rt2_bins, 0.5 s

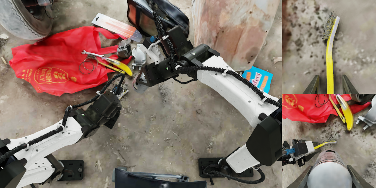R 303 -10 142, 2 61 -79, 49 -70 -53, 57. L 220 114 15, 40 -25 -88, -53 -85 0, 39. Camera 32 38 834, 29 -5 -96, -2 -100 4

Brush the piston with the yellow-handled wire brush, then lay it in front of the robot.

0 128 128 128 128 128 128 210 128 128 129 128 129 128 153
